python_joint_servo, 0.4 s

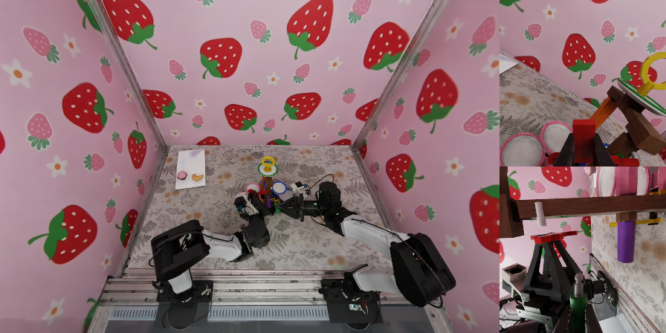R joints 22 76 33 21 -59 72, 249 -52 184, 13 97 -20, -7 -19 -98, 13. L joints -65 97 37 65 -70 -27, 292 51 209, 100 9 3, 6 -85 53, 17. Camera -118 62 886, 63 0 -78, -1 -100 -1
right.servo_j([0.389, 1.334, 0.569, 0.365, -1.028, 1.260])
right.gripper.move(0.013)
left.servo_j([-1.133, 1.688, 0.642, 1.139, -1.230, -0.470])
left.gripper.move(0.017)

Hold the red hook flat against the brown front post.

right.servo_j([0.360, 1.316, 0.606, 0.406, -0.981, 1.253])
right.gripper.move(0.000)
left.servo_j([-1.133, 1.700, 0.614, 1.098, -1.304, -0.447])
left.gripper.move(0.000)
